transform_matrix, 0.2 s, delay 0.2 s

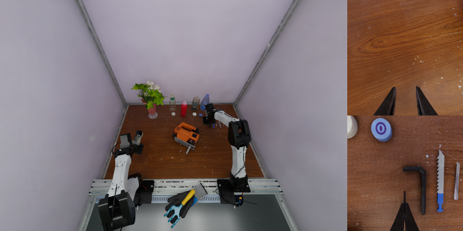R 489 -224 40, 32 -4 -95, -3 -100 3, 2. L 239 317 112, 55 -15 -82, -26 -97 0, 29. Camera -116 87 895, 63 -1 -78, -1 -100 1
right matrix: 0.946 -0.030 0.322 0.489 -0.017 -0.999 -0.042 -0.224 0.323 0.034 -0.946 0.040; gripper: 0.002
left matrix: 0.790 -0.259 0.555 0.239 -0.212 -0.966 -0.149 0.317 0.575 0.000 -0.818 0.112; gripper: 0.029

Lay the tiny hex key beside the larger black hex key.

right matrix: 0.940 0.000 0.341 0.496 0.003 -1.000 -0.007 -0.225 0.341 0.008 -0.940 0.020; gripper: 0.000
left matrix: 0.790 -0.260 0.555 0.239 -0.212 -0.966 -0.151 0.317 0.575 0.001 -0.818 0.112; gripper: 0.030
